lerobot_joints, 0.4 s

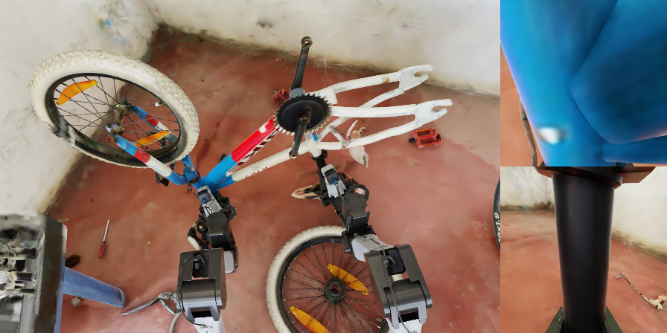R joints 16 129 70 57 -10 -10, 572 -19 147, 90 44 -3, 43 -89 17, 26. L joints 8 120 49 63 -14 -10, 511 328 107, 91 39 -14, 40 -90 14, 38. Camera -8 1 1117, 52 18 -84, 10 -98 -15
{"right_j1.pos": 15.5, "right_j2.pos": 128.6, "right_j3.pos": 69.6, "right_j4.pos": 57.3, "right_j5.pos": -10.2, "right_j6.pos": -9.8, "right_grip.pos": 29, "left_j1.pos": 8.3, "left_j2.pos": 120.4, "left_j3.pos": 48.9, "left_j4.pos": 63.2, "left_j5.pos": -14.5, "left_j6.pos": -10.3, "left_grip.pos": 41}

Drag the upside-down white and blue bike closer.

{"right_j1.pos": 14.3, "right_j2.pos": 124.6, "right_j3.pos": 66.3, "right_j4.pos": 59.0, "right_j5.pos": -7.4, "right_j6.pos": -9.4, "right_grip.pos": 0, "left_j1.pos": 7.1, "left_j2.pos": 116.1, "left_j3.pos": 46.7, "left_j4.pos": 65.0, "left_j5.pos": -13.3, "left_j6.pos": -8.0, "left_grip.pos": 0}
